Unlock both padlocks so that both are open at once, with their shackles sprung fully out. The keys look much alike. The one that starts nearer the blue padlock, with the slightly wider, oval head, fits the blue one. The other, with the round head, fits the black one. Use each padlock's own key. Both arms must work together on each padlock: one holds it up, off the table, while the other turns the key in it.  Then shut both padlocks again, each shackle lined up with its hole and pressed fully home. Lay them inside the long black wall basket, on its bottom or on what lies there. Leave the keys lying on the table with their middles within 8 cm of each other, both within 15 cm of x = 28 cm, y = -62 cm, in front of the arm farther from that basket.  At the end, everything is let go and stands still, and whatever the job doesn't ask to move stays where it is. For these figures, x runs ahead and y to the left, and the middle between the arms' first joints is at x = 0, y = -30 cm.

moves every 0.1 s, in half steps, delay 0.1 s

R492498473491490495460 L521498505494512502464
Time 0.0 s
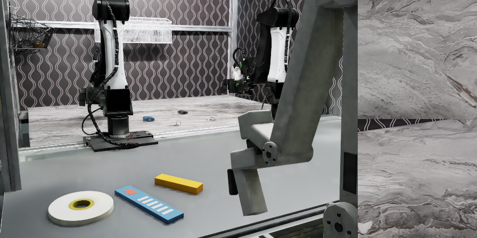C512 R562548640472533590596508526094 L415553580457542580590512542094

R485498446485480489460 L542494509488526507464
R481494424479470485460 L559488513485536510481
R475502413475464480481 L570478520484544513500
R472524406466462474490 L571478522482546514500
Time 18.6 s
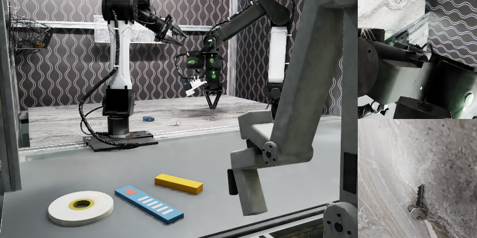C512 R532555564500599488501512599037 L504491573586549509546415525035

R504502500 L501452491515500488490
R504502499 L501452491515500488490
R504502499 L501452491515500488490
R504502499 L501452491515502488490
R504502499 L501452491515502490490
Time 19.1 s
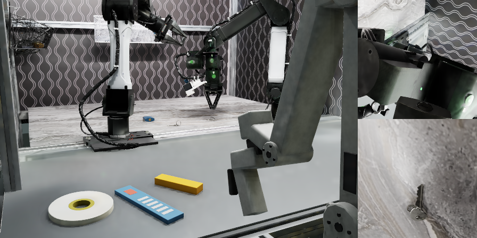C512 R532555564501599489501511599037 L504492573586549509546415525035

R504502499 L501452491515502490490
R504502499 L501452491515502490490
R504502499 L501452491515502490490
R504502499 L501452491515502490490
R504502499 L499454492515500490490
R504502499 L500460494514500492490
R504500500 L500474500510500494490
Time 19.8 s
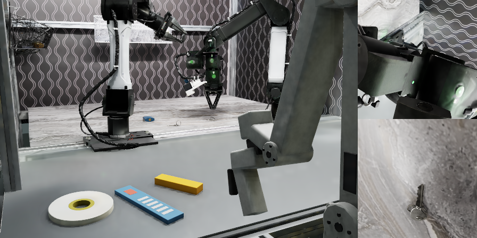C512 R533555564501599489501511599037 L504488571588547510544413522035

L501488504
L500494506
L500496506
L500496506
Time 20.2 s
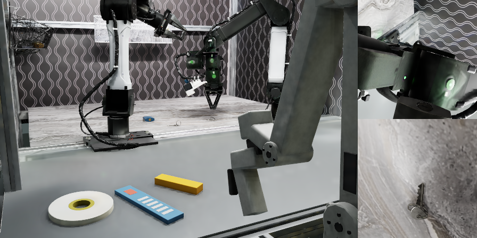C512 R533555564501599488501512599037 L504486571589545511542412520035

R504516500500504500500 L498496507
R506526500 L500496506
R504532500500508500500 L500496506
R495524504501508502500 L500496506
R491522504501508504500 L500496506
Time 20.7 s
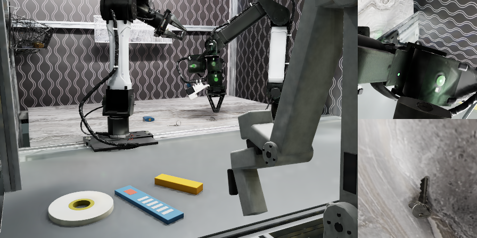C512 R536559563504599488501512599037 L504486571589545511542412520035

R489522504501508504500 L500496506
R491522506501508504500 L500496506
R493522505501506502500 L500496506
R491522506501506502500 L500498506
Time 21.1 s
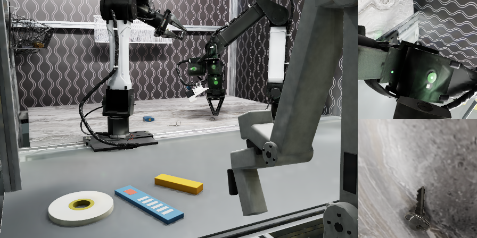C512 R535562563503599488503512599037 L504486571589545511542411520035

R491518504 L500498504
R493514503
R493508505
R493506505
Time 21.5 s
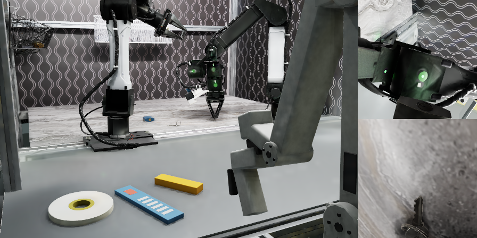C512 R535564563502599488503512599037 L504485571589544512542411519035

R495504504
R495504504
R495504504
R495504504
R494504502
R494504502
R496504501
R497502503
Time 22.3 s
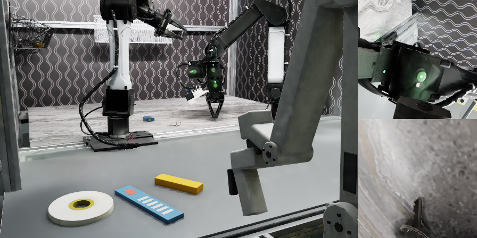C512 R535564563502599488504512599037 L504485571589544512542411519035

R497502503
R497502503
R496502501
R496502501
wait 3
R498506501
R498510501
R500512500
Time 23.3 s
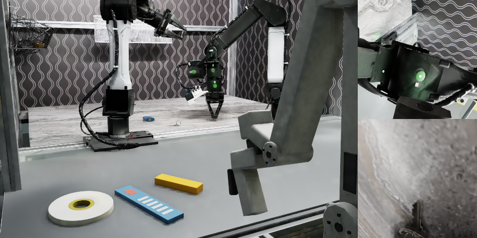C512 R534564563502599488505512599037 L504485571589544512542411519035

R501514502
R500510500
R500506500
hold
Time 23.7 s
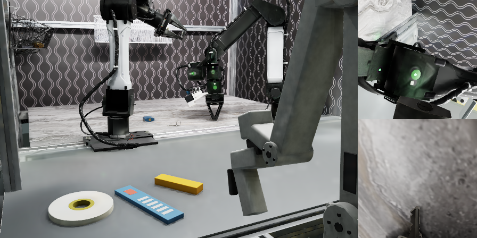C512 R535566563502599488505512599037 L504485571589544512542411519035

R500504500
R500504500
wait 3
R500504500499500503463
R500504500501500502463
R500502500498500501485
R500502500500500500486
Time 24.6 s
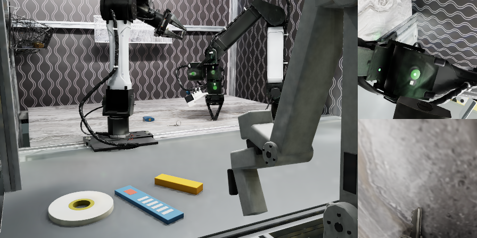C512 R534566563502599488505512599016 L504485571589544512542411519035

R500502500500498500486
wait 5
R500500500
R500498500
R500496500
R500494500
R500492500500500500522
R498492501500500500522
R496492501500500500518
R498494505
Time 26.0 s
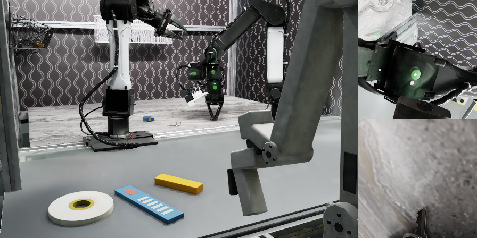C512 R534566562502599487505513599035 L504485571589544512542411519035

R498492505
R496494506
R496494506
R495494504
R496478506
R496462506
R501434504503500503500
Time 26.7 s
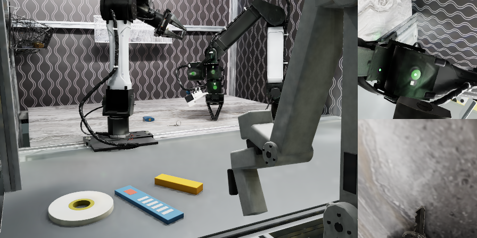C512 R535565563503599487505512599035 L504485571589544512542411519035

R505412502506500504500
R506424500504500505500
R506448500
R510476498
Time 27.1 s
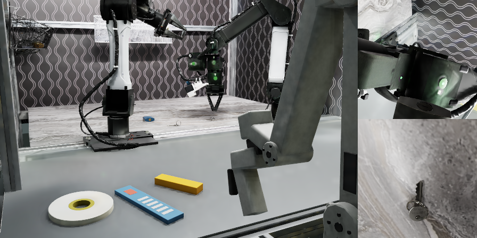C512 R534557564500599490505510599035 L504485571589544512542411519035

R506484500
R500484500
R498484501
R498484501
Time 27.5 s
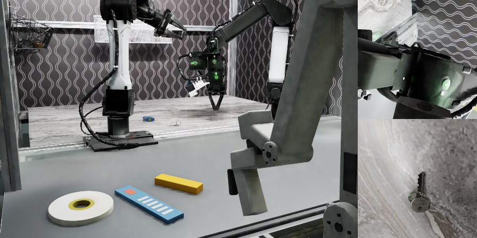C512 R536556563502599489505511599035 L504485571589544512542411519035

R496484501
R496484501
R496484501
R496484501
R496484501
R496484501
R496486501
R496490501
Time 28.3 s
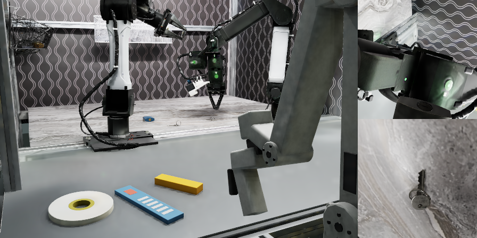C512 R536555563502599489505511599035 L504485571589544512542411519035

R498494501
R496494501
R496494501
R496494500
R496496500
R498496501
R496496501
R496496501
R498496501
R498496501
R494512500
R492526501501504502500
R490536502
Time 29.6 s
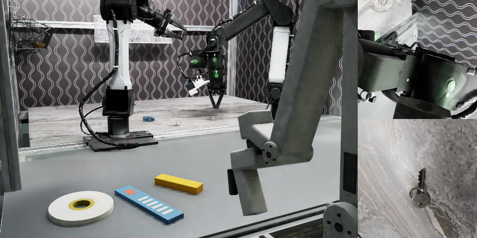C512 R535555563502599489505510599035 L504485571589544512542411519035

R494540502
R498540501499504498500
R498536501
R500534500
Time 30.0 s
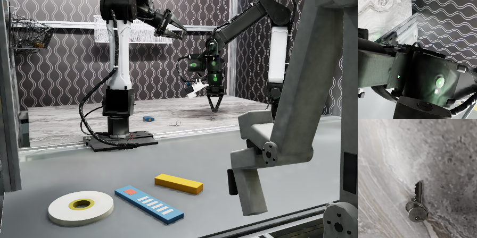C512 R534558564501599490506510599035 L504485571589544512542411519035

R500530500
R502530499
R502530499
R506530498
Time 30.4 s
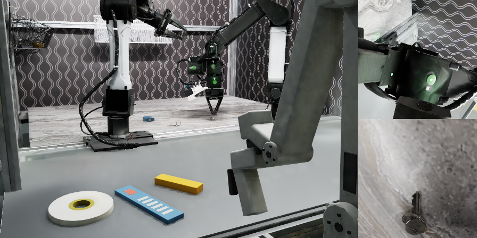C512 R534561564501599490506510599035 L504485571589544512542411519035

R506526498
R506520498
R506516498
R506516498
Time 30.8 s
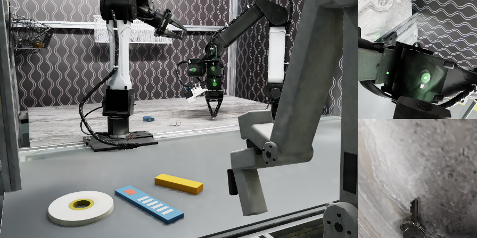C512 R534563564500599490506510599035 L504485571589544512542411519035

R507516497
R506512498
R506510498
R503508497
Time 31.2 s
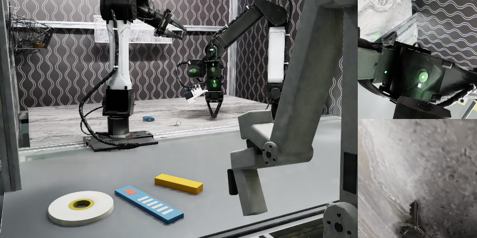C512 R534564564501599490506510599035 L504485571589544512542411519035

R506508498
R506508498
R506508498
R506508498
R506508498
R506508498
R506508498
R506508498
R504508499
R502506499
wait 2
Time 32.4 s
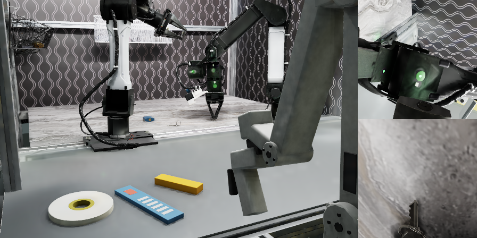C512 R534564564501599490507510599035 L504485571589544512542411519035

R499506498
R501510497
R502512499
R500512500
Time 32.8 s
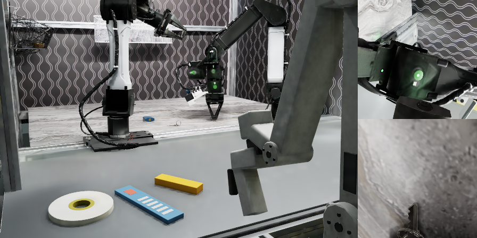C512 R535565563502599489507510599035 L504485571589544512542411519035

R498508501
R496506500
R496506500
R496506500
R496506501
R496506501
R496506501
R496506500
R496506500501502502464
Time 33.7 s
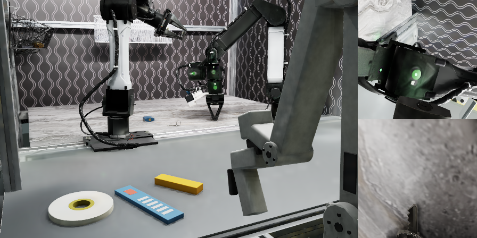C512 R535566563502599489507510599035 L504485571589544512542411519035

R496506500501502502464
R500504500500502500484
R500504500500500500485
R500504500500500500485
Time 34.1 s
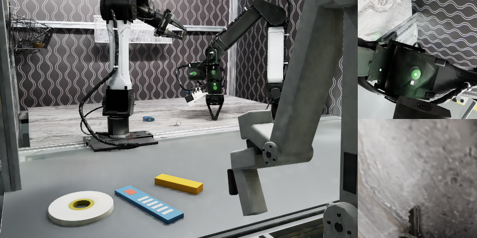C512 R535566563501599490508510599016 L504485571589544512542411519035

R500504500
R500504500
R500504500
R500504500
R500504500
R500504500
R500504500
R500504500
R500474500 L504494494486492497490
R500446500 L508490486473486496490
R495422504502498506490 L511484479463480493490
R490402506506496510490 L513480473460476492490
R487406511512492521490 L515474466458474491490
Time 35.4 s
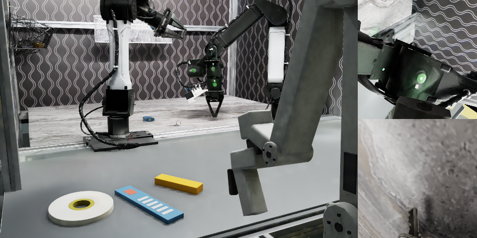C512 R534561564501599490508510599016 L505485571589544513538414533035

R491420514516488524490 L516474464458472491490
R489432517521484531490 L513478467457472493490
R485438521524480534490 L512484471455470494490
R481442523528478538490 L511486474453470495490
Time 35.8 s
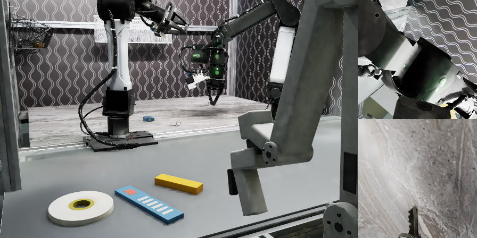C512 R533550566489599497504504600016 L507481566590541514528421554035

R477444524529476540490 L511488474453470495490
R471442524529476542490 L506492483467476498490
R465440526530476544490 L503498490480484499490
R463438527531478546490 L500504496490490502490
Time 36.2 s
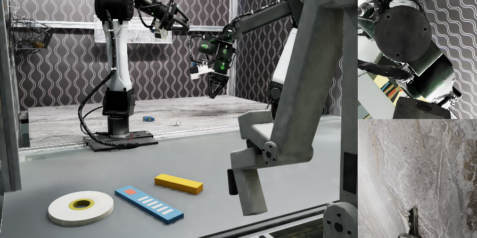C512 R531544568471596506495492600016 L509478563590541515519433572035

R462436530531478546490 L499506496497492503490
R460432531532478548490 L499506496500494504490
R459428531532478550490 L500506496501496504490
R458426529533478552490 L500504494
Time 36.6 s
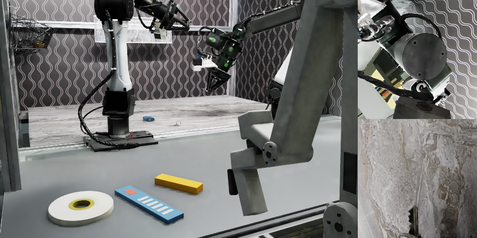C512 R529539571454588513488479597016 L509478564590541516517435574035

R457422528533478552490 L500504494
R454418526534476553490 L500504494
R454416525534476553490 L500504494
R455412522534474555490 L500504494
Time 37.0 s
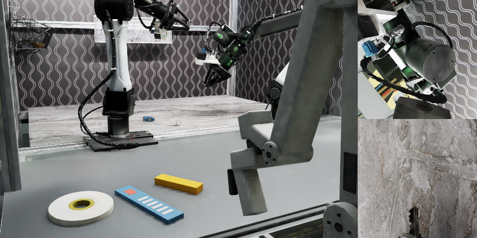C512 R526533575437575519486464592016 L509478564590541516517435574035

R454406520533474558490 L500504494
R454402520536474559490 L500504494
R453398518536474559490 L500502494
R455394517536472559490
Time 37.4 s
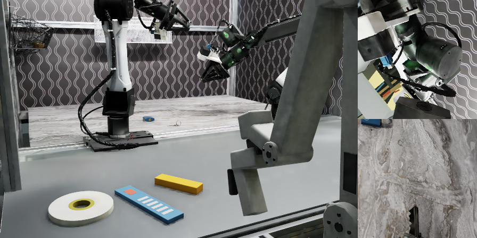C512 R523528579423560521486452586016 L509479563589542516517435574035

R457390517539472560490
R460386513539472562490
R461384511542472563490
R463382510542472563490
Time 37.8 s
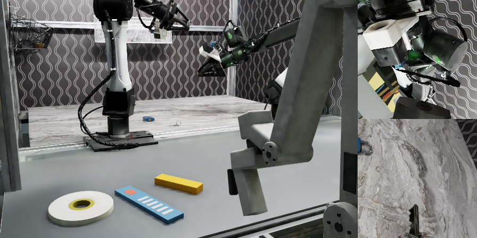C512 R519522583411541519489440579016 L509478563589542517517435574035

R466382511542474563490
R471380507544474562490
R474376506546474563490
R478374504546474563490
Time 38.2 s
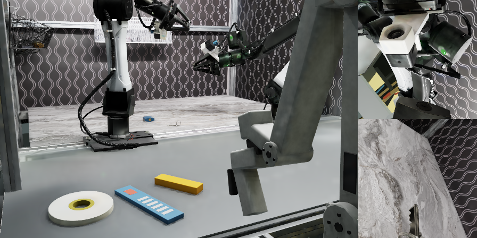C512 R515516586403520513496431572016 L509479563589543518517435574035

R480374504546474563490
R485374500546476563490
R490374495544476562490
R496374478541480555490
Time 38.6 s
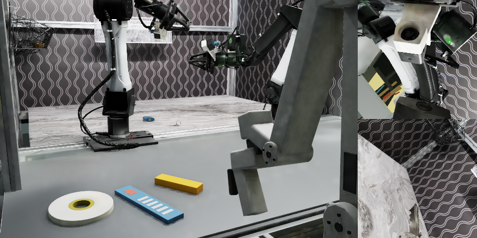C512 R510509590400498505504422563016 L509479563589543518517435574035

R499374464536484548490
R501378452531490540490
R501394452523494532490
R501406459518498525490
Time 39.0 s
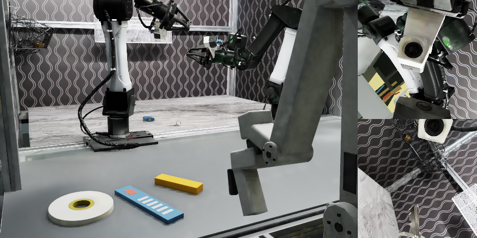C512 R508501586401484496511418556016 L509479563589543518517435574035

R503418475514504520490
R502432484510506515490
R500440489510506513490
R501442491510506513490
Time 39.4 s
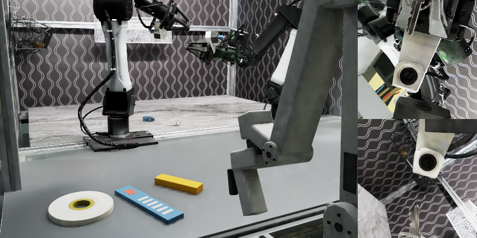C512 R508496580402480493513417554016 L509479563589543518517435574035

R501440491510506513490
R502438489510506515490
R503436490510506515490
R504440494510506515490
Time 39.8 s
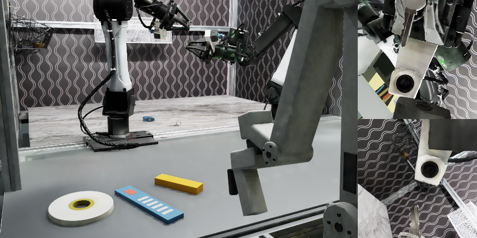C512 R508495578402481493512417554016 L509479563589543518517435574035

R504442500510506515490
R504444500510506515490
R504442500512504515490
R504442500513504516490
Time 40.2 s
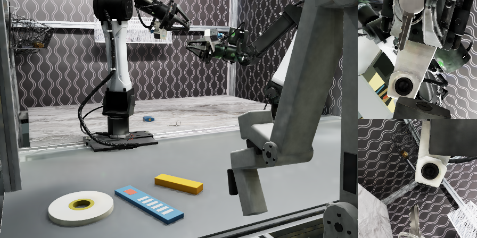C512 R507495578402481494512417554016 L509479563589543518517435574035

R506440498513504516490
R506442498511504517490
R506442498511504517490
R506440498511504517490
R506442498511504517490
R506440498511504517490
R507442497511504517490
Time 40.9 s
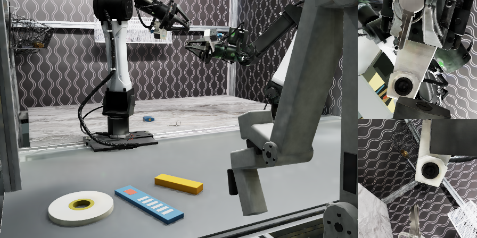C512 R507495578402482494512417554016 L509479563589543518517435574035

R508442499511504517490
R507442497511502517490
R507442497511502517490
R507442497511502517490
R507442497511502517490
R507442497511502517490
R506446498510502515490
R506460498509502512490
R504478500505502507490
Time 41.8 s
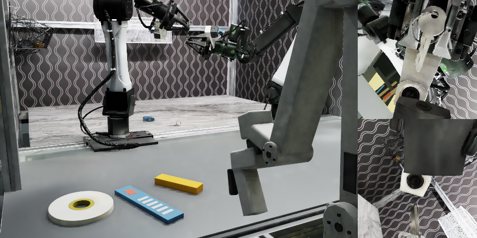C512 R508489578403477494517416551016 L509479563589543518517435574035

R503492501
R501494502
R501492502
R501494502
R498492501498500501490
R496492500496498500490
R493490498492496497490
R490494497489494494490
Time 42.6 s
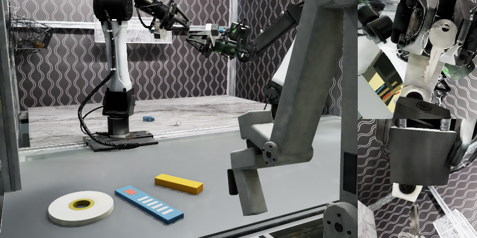C512 R508487578403475493518416550016 L509479563589543518517435574035

R490500495486494491490
R489504494486492491490
R491506495488492492490
R494506496491494493490
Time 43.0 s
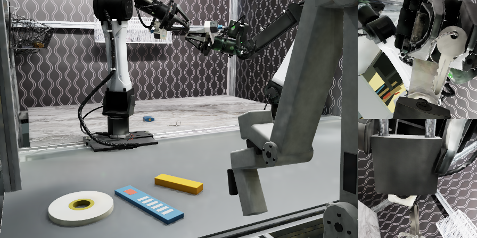C512 R507486578403477493516417554016 L509479563589543518517435574035

R496508495491494495490
R497508497493496494490
R497506497494496496490
R497506497494496496490
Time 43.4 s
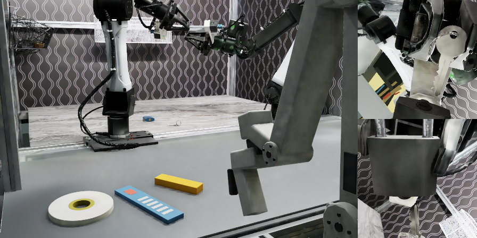C512 R506486578403478492515418555016 L509479563589543518517435574035

R499504496495496498490
R497504497497496497490
R497504497
R499504496
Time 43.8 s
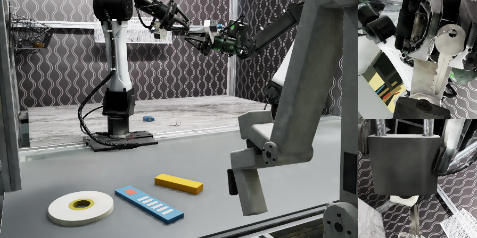C512 R506486578403478492514418556016 L509479563589543518517435574035

R497504497
R497504497
R497504497
R497504497
R497504497
R497504499
R497504499
R497504499
R498504501
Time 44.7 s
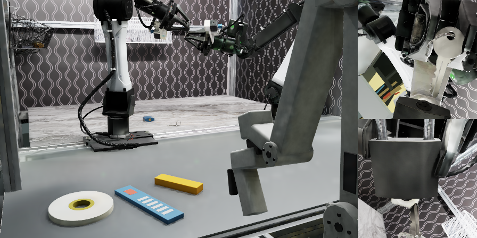C512 R506486577403478491513418556016 L509479563589543518517435574035

R498504501
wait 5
R498502501
R497502499
hold
R499500496
R499500496
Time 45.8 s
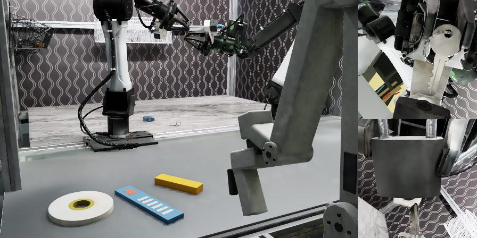C512 R506487577403479491512419557016 L509479563589543518517435574035

R499500496
hold
hold
hold
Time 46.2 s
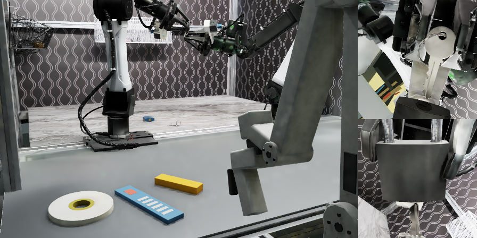C512 R506487576403479490511419557016 L509479563589543518517435574035

hold
R500498500
R500496500
R500496500
R502494499
R501492497
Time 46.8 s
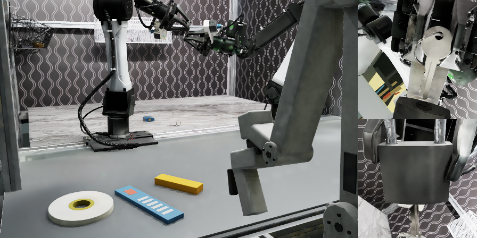C512 R505487576403480490511419558016 L509479563589543518517435574035

R503490497
R505488496
R505488496
R505488496
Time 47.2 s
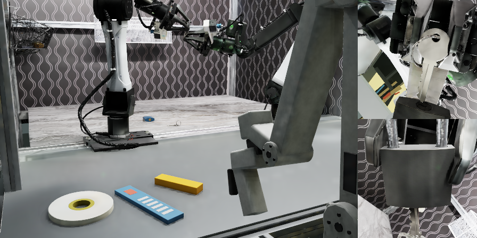C512 R505487576402480490511420558016 L509479563589543518517435574035

R502490495
R504488494
R504488494
R504486494
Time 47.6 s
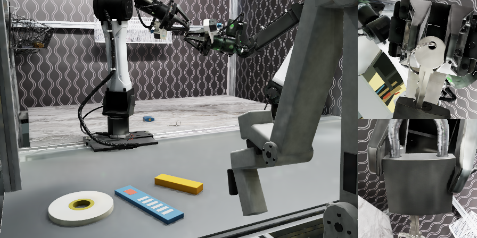C512 R505487575402480491511420559016 L509479563589543518517435574034

R506486493504502505490
R506484493506502504490
R506486493506502504490
R506486493506500504490
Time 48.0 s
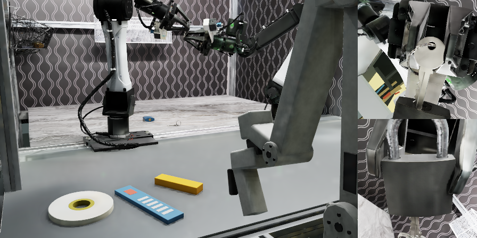C512 R505487575402481492511420560016 L509478563589542517517435574034

R504486494507500506490
R504486494507500506490
R504486494507500506490
R504486494507498506490
